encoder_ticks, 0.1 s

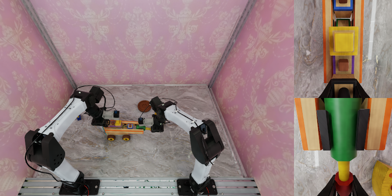R joints 31 102 77 -55 -14 -58, 292 -87 86, 1 29 -96, 100 0 1, 26. L joints -15 95 87 -77 14 74, 292 184 161, 0 -26 -97, -100 -1 0, 31. Camera -114 -57 872, 64 1 -77, 0 -100 -1
2396,3212,2923,1424,1885,1385,26,1877,3131,3034,1173,2212,2890,31

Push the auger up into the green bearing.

2370,3186,2857,1521,1764,1378,16,1877,3131,3034,1173,2212,2890,25
